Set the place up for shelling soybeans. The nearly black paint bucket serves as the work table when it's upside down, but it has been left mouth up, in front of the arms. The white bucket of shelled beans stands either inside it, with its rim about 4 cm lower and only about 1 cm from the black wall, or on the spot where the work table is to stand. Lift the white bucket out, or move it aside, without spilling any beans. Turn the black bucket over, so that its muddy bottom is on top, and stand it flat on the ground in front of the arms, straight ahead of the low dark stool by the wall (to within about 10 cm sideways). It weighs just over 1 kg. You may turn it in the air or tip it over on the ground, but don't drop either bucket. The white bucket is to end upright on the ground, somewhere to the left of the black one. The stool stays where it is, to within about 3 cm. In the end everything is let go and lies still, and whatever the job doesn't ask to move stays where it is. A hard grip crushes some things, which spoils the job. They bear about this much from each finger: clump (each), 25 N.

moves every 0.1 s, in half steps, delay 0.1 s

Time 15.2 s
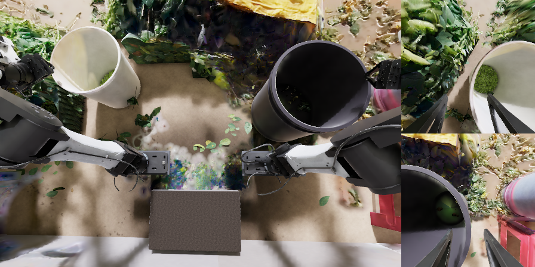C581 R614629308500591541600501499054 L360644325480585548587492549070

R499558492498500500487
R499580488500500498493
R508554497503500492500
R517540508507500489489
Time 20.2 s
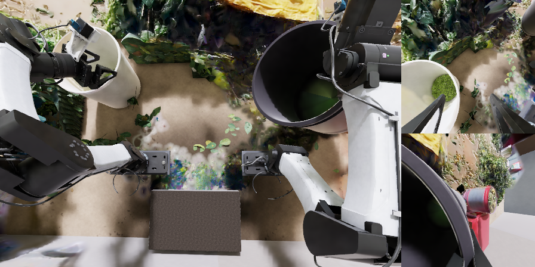C581 R589605311569559541565424500007 L425629320547579540570495429078

R535490495521530448495 L584476479508552499500
R531516495513524465495 L580478479506552499500
R526512496510520475495 L572480478506548499500
R524488500514518479495 L554486483504536498500
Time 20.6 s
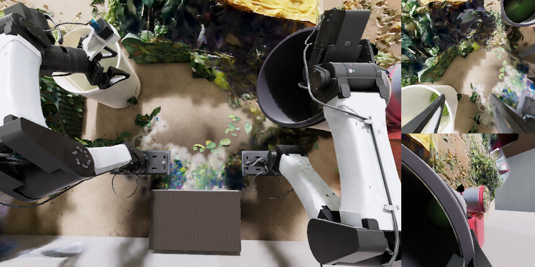C581 R589614311576552539556417500007 L440624317557577528545499411078

R520478506517514483495 L540492483502526498500
R517480512517512487495 L531494487500520498500
R515488511515512489495 L527494490500518498500
R513492509511510491495 L523492492500514498500
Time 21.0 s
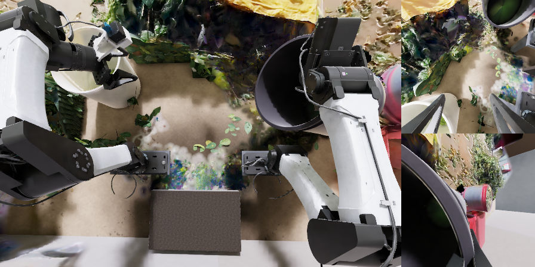C581 R589616311575554539558418501007 L446623315561576522533500406078

R515494507509510489495 L519496494500512498500
R518490506509510487495 L514498495498508498500
R520490504507512487495 L512498495498508498500
R520492506507510487495 L512498495498508498500
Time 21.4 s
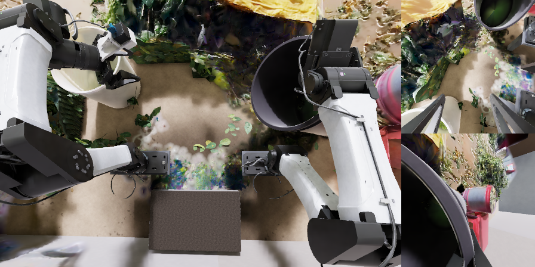C581 R588618311573556540560420502007 L449622315562576519528501404078

R518498506505510488495 L512498495498508498500
R516502505505508490495 L512500497496506498500
R515500507505508490495 L508500499
R515500507505508490495 L504502498
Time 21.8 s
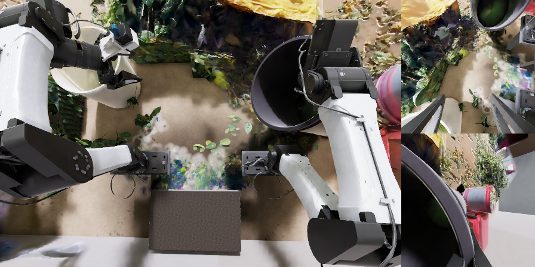C581 R588618311573556540560420502007 L450622314563576518525502403078

R515500507505508490495 L502502498
R515500507505508490495 L502504498
R515500507505508490495 L502504500
R515500507505508490495
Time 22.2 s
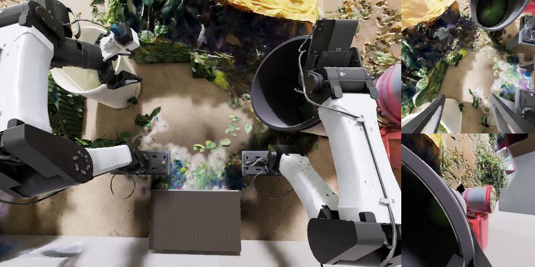C581 R588618311573556540560420502007 L450622314563576517524501403078

R514500505505508490495
R514500505505508490495
R514500503505508490495
R514500503505510490495
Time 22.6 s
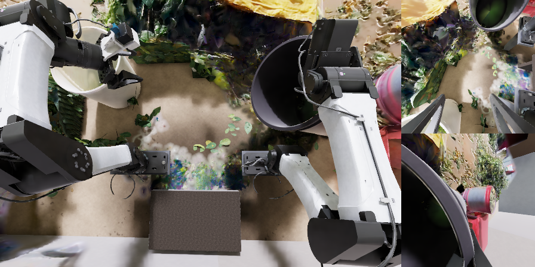C581 R588618311573556540560420503007 L451622314564576516524500403078

R503494506505508494514
R493486511502508496511
R467486513505508494522
R433494510502504500513
R414516501498502502523
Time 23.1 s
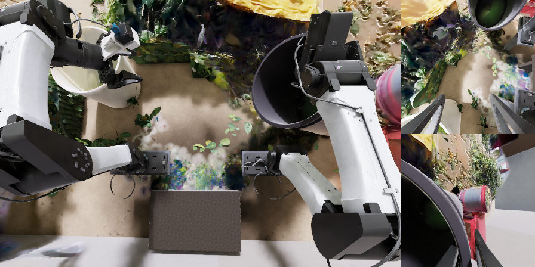C581 R586614315577549541555417496027 L451622314564576516524500403078

R413540486488504503516
R422550475484506503509
R429554468480506502515
R435554464480508500515
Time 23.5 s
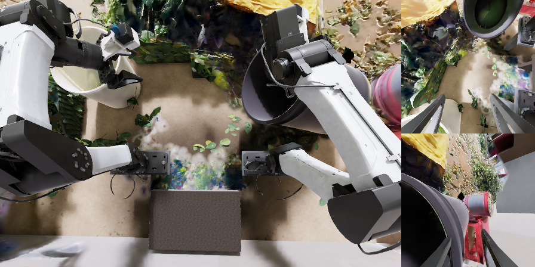C581 R568616320575548546557418494053 L451622314564576516524500403078

R435554464480508498508
R463540461480508494500
R469538459483510492514
R467536459481508492514
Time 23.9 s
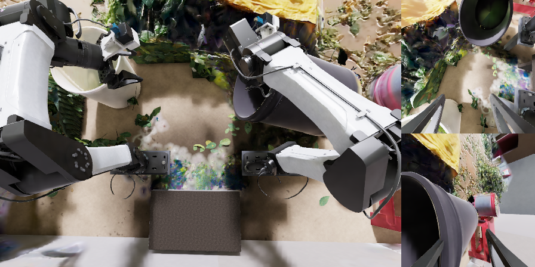C581 R557623321573550547560420493064 L451622314564576516524500403078

R457544462477506490507
R451554462475504488512
R453554458475506488512
R468546455473506488507
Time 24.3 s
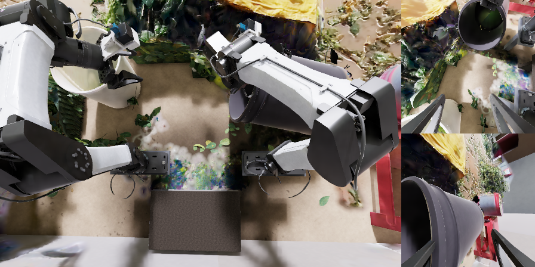C581 R545631323572550548560421492087 L451622314564576516524500403078

R470548451473508488508
R472548451473508488508
R468552449471510489500
R469554445469510491500
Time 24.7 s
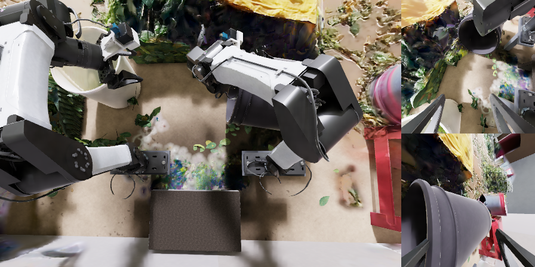C581 R535640323571552548562422493095 L451622314564576516524500403078

R479536446471510491500
R485522444471508491500
R471518443471506491500
R455516442470504493500
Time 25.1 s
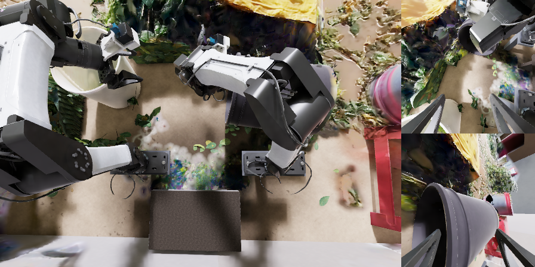C581 R526643323569554549565425491095 L451622314564576516524500403078

R473516441471504489500
R485492436472502494488 L510502499500502500500
R498468434474500498488 L522504498
R514444433475498506474 L548510498500506500500
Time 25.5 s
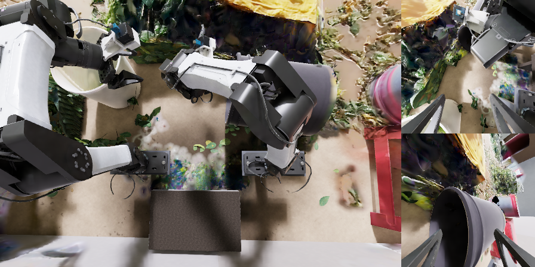C581 R517643323564556553569428492087 L452622314564575515523500403078

R530426430477498516480 L566514498502506500500
R562436431472502518480 L581518497502506500500
R584464431465502513490 L580516501504502502500
R586498433459502506494 L570516506504500502500
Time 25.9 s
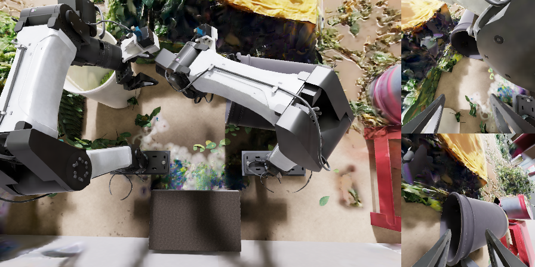C581 R516629320551563559582443490057 L464624312565575508516497401078

R594522438457500506491 L565518510504498502500
R598532440457496510491 L563520512504498504500
R603536443459494512495 L563520512506498505500
R597536446462492517491 L563520514506498505500
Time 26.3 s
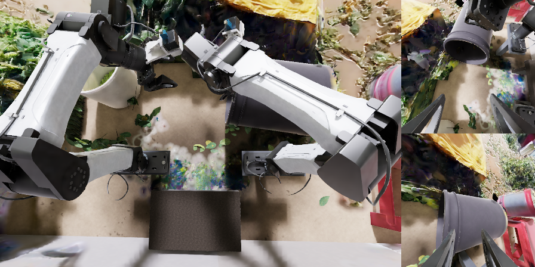C581 R533626318545570554587453488046 L479626310566575504510496401078

R587542447462488519492 L561522517506496505500
R583550449460484523500 L561524517506496505500
R552552452460482517500 L542524520505494506500
R544554454462478521491 L544526520505496506500
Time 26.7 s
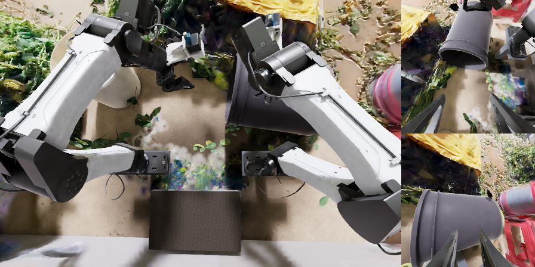C581 R551625317540575552591462484038 L490628310566575501506496400078

R542558453462476525491 L550524520506496505500
R560562451463478531495 L563524518506500505500
R534554453465478529500 L548518520508498503500
R520556458469472533492 L548512526510498503500
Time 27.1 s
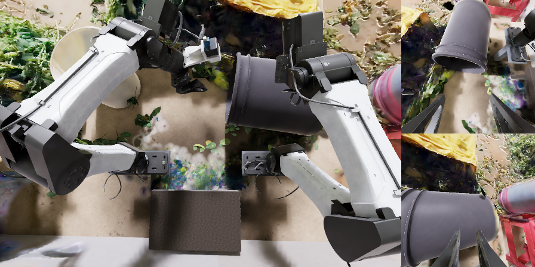C581 R566626315536579550593468484029 L499632308565576497503494400078

R517558461469470537492 L556506529512498501500
R536560459470474544500 L568508528512500501500
R509554463474472540500 L556506525512498499500
R498552472476468544492 L554506529512498499500
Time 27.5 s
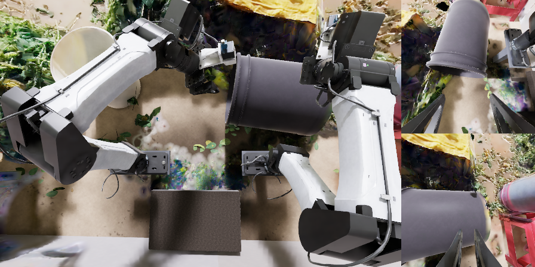C581 R580629312530584546596475484022 L508635308564577494499493400078

R498546478480468550492 L560504529512498499500
R518540477483474555495 L572506528512500499500
R498532480488476549500 L558504525512498499500
R485530483490472551494 L550504526512498499500
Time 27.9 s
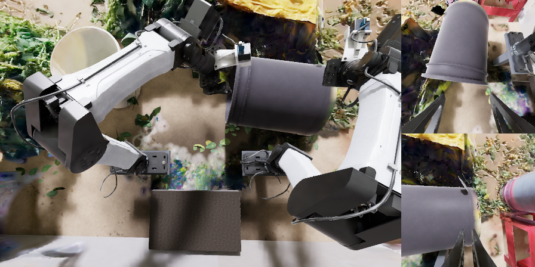C581 R593632311520588542598484487014 L518637308563577492496493400078

R487530483491472555494 L548502528512496499500
R506530482491478561500 L556502529512498497500
R488530481491480557500 L544502526512498497500
R473526486495480558496 L532502527512496499500
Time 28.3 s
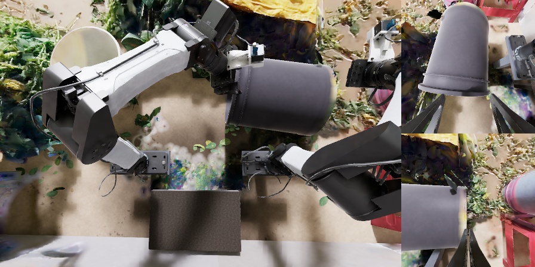C581 R606635311510591540599494490005 L525638308563577491494493400078

R463520487497480556500 L524498526512496499500
R467516489497484556500 L522496526512496499500
R465518485497488556500 L520498524512496497500
R453516488499488554500 L516500523512496497500
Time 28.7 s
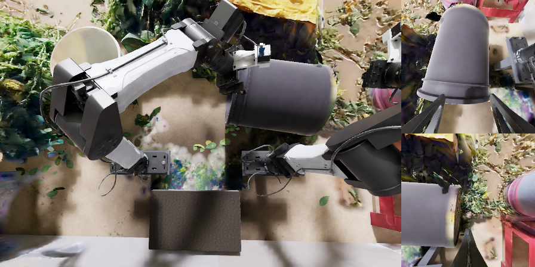C581 R613636310501592539600501494000 L527638308563577491494493400078

R441514489499488552500 L514500523512496499500
R437510490500490550500 L512500523510496499500
R436510492500492550500 L510498525510496499500
R438510493500494550500 L506496525510496499500
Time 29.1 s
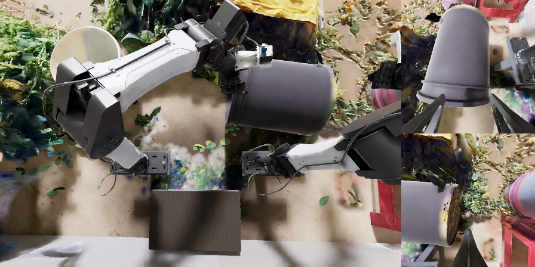C581 R617637310497592539600505496000 L528638308563577491493494400078

R438510493500494550500 L506496523510496499500
R438510493502494550500 L504498522510496499500
R436508494502494548500 L504498520510496499500
R430508496502496546500 L505498516508496499500
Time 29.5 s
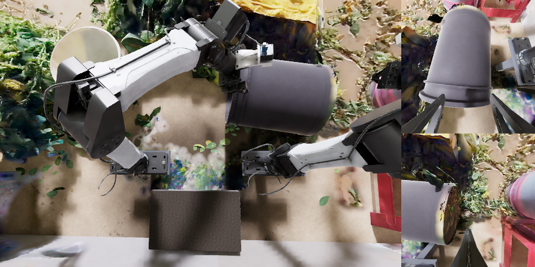C581 R620637310494592538600508497000 L528638310563577493494496400078

R424506497502496546500 L503498510
R422506497502496544500 L501500506
R424504497502496544500
R424506497502496544500
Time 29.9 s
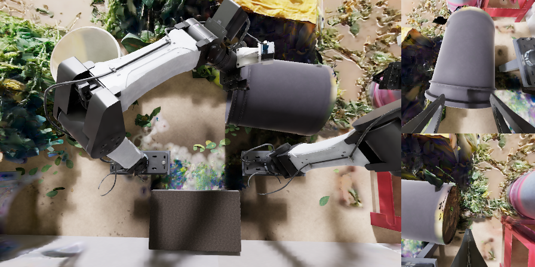C581 R620638310492592538600509497000 L529638311564577496495499400078

R428504498503496540500 L498502496
R436500496503498534500 L498502496
R446496495502498528500 L498502498
R456496494500498522500 L498502496
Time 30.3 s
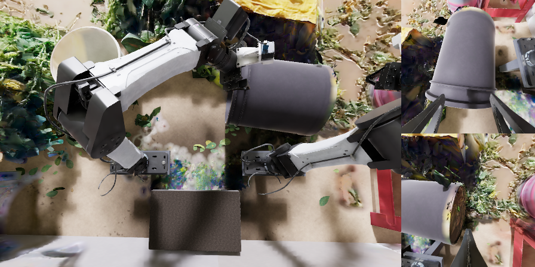C581 R615639310483591539598519498000 L529638312564577497496499400078

R466498493498500518500 L498502498
R478500494497500512500 L498502498
R488502495497500506500 L498502498
R496502498 L498502498
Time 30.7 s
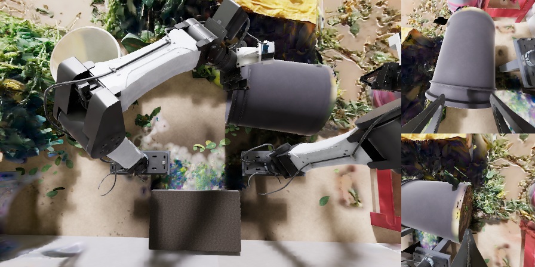C581 R611638309475589539596528499000 L529638312564577497496499400078

L498502496
L498502498
L498502498
L498502498
L498502498
L498502496
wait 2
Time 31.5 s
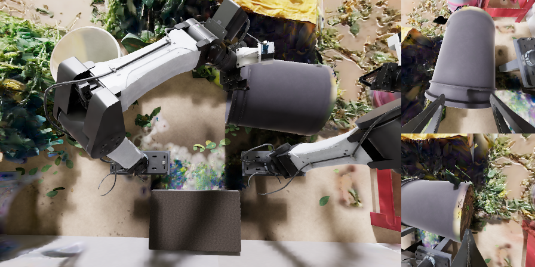C581 R610638309475589539596528499000 L529638311564577496496499400078

hold
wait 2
L515508513492504499500
L530518529484508501500
L548526546476512502500
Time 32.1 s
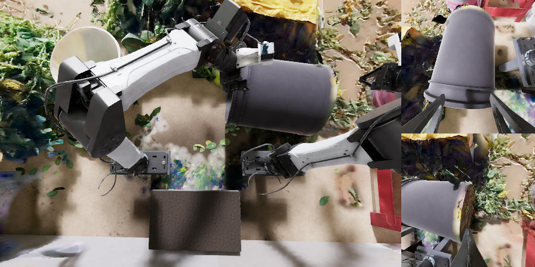C581 R611638309475589539596528499000 L530639312563577495495497400078

L556532553470516501500
L533520535476512500500
L526518524476512502500
L523518518474514502500
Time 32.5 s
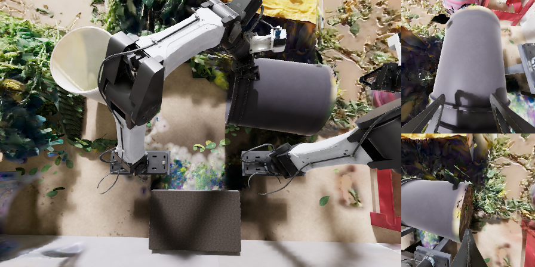C581 R611638309475589539596527499000 L539645321562577482490485402078

L519530514480512502500
L496552498484506505500
L472560479485502513500
L469560483488500517500
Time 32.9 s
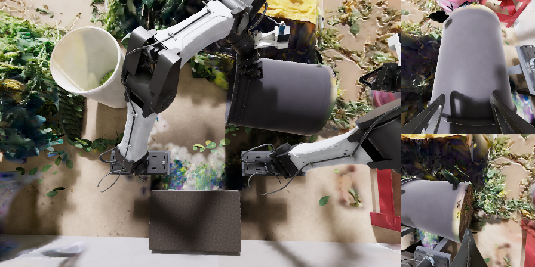C581 R611638309475589539596527499000 L543648323563573473486477404078

L466556471500500520500
L464552457510500521500
L457552436522498520500
L454552424530498521500
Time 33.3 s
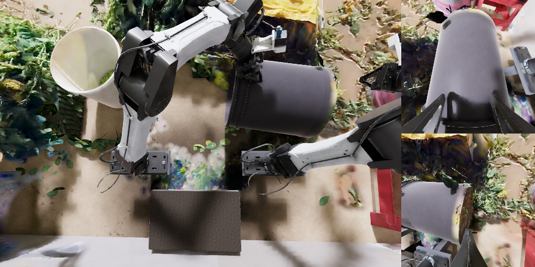C581 R611638309475589539596527499000 L542648318565572474484479404078

L457554438524496522500
L457556440524494524500
L459558440524490522500
L458558448518490522500
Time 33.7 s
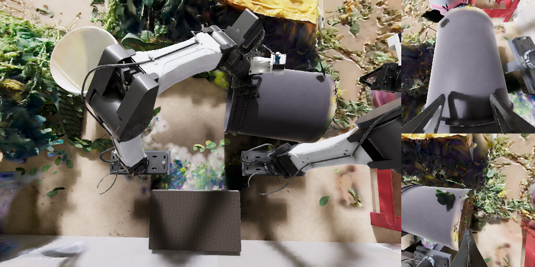C581 R611638309475589539596527499000 L539647305566574486481498402078

L457560440520490522500
L453564438522490522500
L452566434522490522500
L453566440520490524500
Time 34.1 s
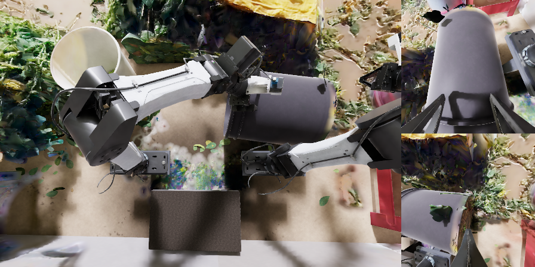C581 R611638309475589539596527499000 L538647296567574496481512402078

L466552473512488519500
L478538494505488514500
L488510505501490510500
L495484506502492504500
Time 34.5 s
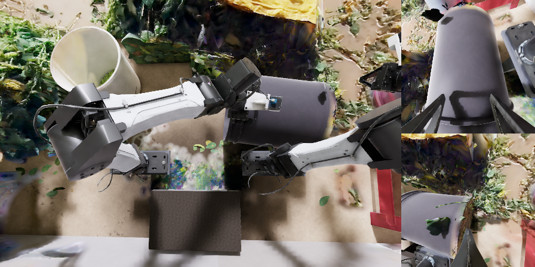C581 R611638309475589539596527499000 L537648290567574503481520404078

L478472524492492505500
L463462537483492507500
L458456545479494506500
L469460533486498503500
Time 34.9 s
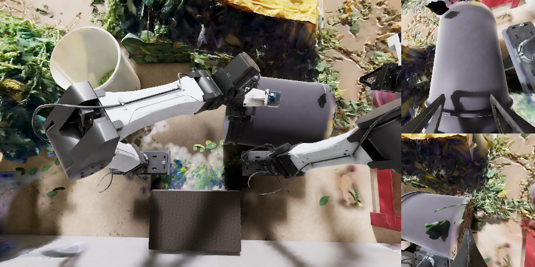C581 R611638309475589539596527499000 L533646295564577501486513402078

L477464516486504501500
L479470508486506501500
L481470514486504499500
L484470517490504499500
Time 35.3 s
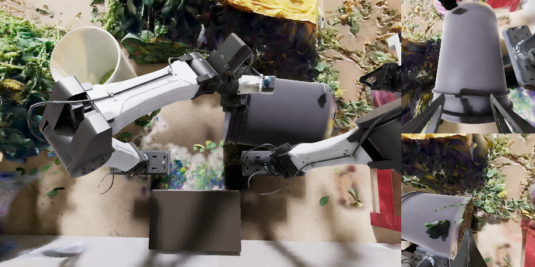C581 R611638309475589539596527499000 L530643297563578496486507401078

L487478511490504499500
L489482509490504499500
L489486511490504499500
L489486513492504499500
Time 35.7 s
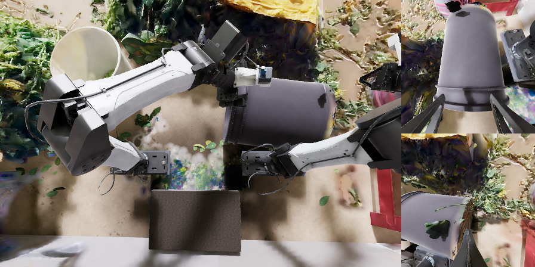C581 R611638309475589539596527499000 L527640299563577493486502401078

L491486511492504499500
L495488508494504499500
L500490504
L502494502
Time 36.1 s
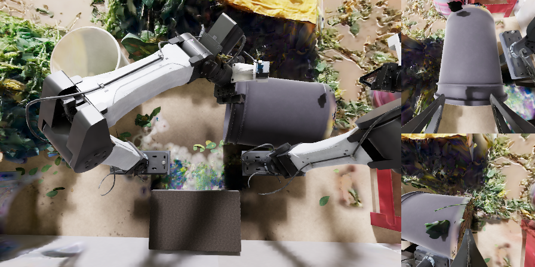C581 R611638309475589539596527499000 L526639301563577490485499401078

L502494504
L503494506
L503494506
L503494506
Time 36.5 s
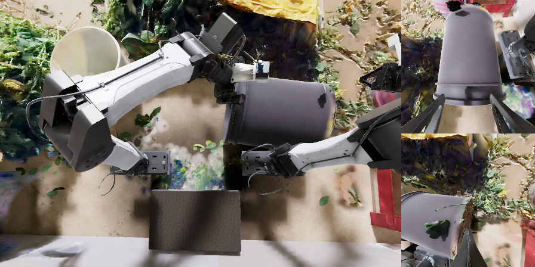C581 R611638309475589539596527499000 L526638301563577489485498401078

L500496504
hold
hold
hold
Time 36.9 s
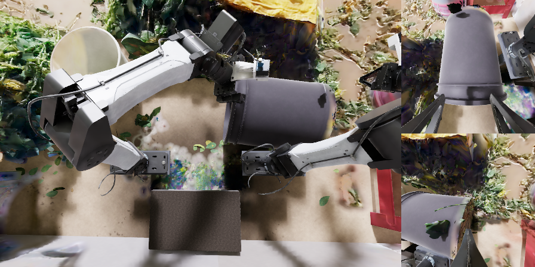C581 R611638309475589539596527499000 L526638301563577488484498401078

hold
R494516475502504504500 L500508498
R490534451501508508500 L498518496
R487538447501508508500 L498522496
R485532442503508506500 L499528494
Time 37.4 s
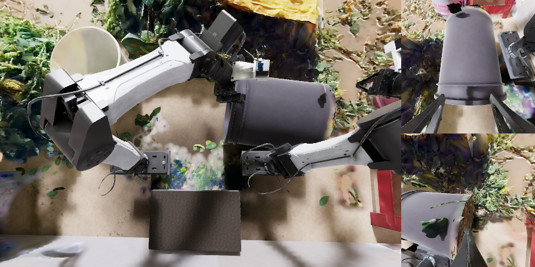C581 R610645303472589537594533493000 L526639301563577488484498401078

R487524445510506501500 L499532494500500502500
R483528436510506503500 L499532492
R488520453510504501500 L499528494
R481530468510500499500 L499530492
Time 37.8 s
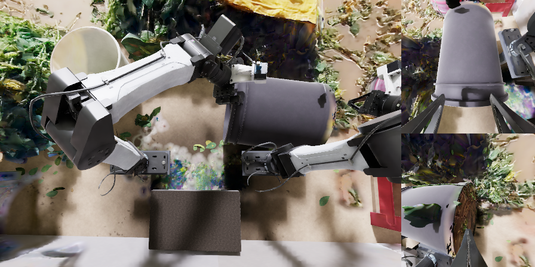C581 R608651292471587539592537486000 L525642300562577488484497401078

R470540475510500499500 L501532492
R466540479508500501500 L501532490
R467544491508500497500 L499538490500500502500
R467546505509498493500 L499538490
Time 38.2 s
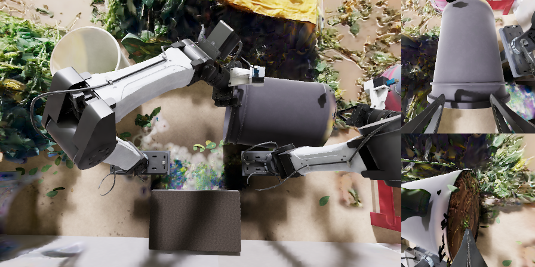C581 R603658288468586539591540486000 L524645300562577488484497401078

R445528511510498503500 L481556486497498514500
R431504512509498515500 L466570479492496525500
R424468516508500521500 L451568482492494525500
R398448513505500531500 L437568482492494527500
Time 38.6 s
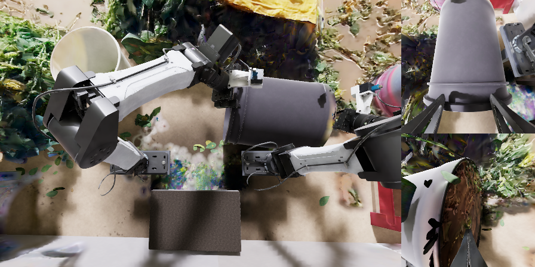C581 R599663287470586541591538487000 L524647299562577487484497401078

R382426514505500533500 L419564485492496525500
R367410510503502538500 L405558484492498523500
R373426503500504542500 L415558483494500526500
R386444498498504544500 L427560480494500528500
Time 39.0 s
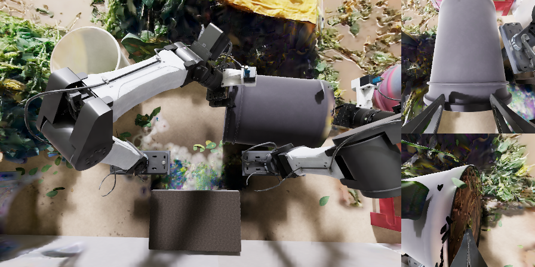C581 R594654290473587542594534491000 L518646301565575487485496401078

R384444498498506544500 L427554484496500524500
R373428503500504544500 L417548487496500518500
R367418504500504544500 L413542490499500516500
R363416506500504544500 L418532495501502514500
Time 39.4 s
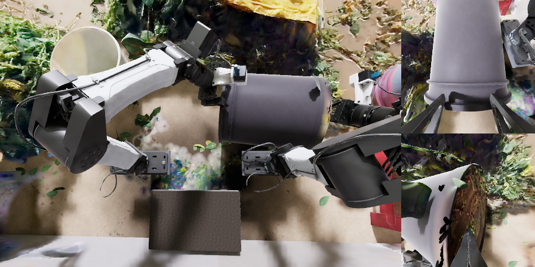C581 R589649291472586542593535490000 L513647302566574487485496401078

R367420506500506542500 L428522498503502510500
R377426505501506538500 L440516497505504508500
R371426505501506540500 L454502494505504506500
R367428506501506540500 L473486492506504505500
